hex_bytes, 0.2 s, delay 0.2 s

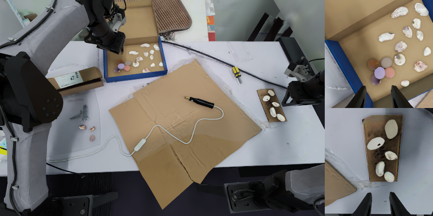R 460 474 251, 0 100 1, 100 0 4, 28. L -163 459 467, 9 93 36, 94 4 -33, 39. Camera 564, 3 90 43, 100 -3 0

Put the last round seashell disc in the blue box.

done
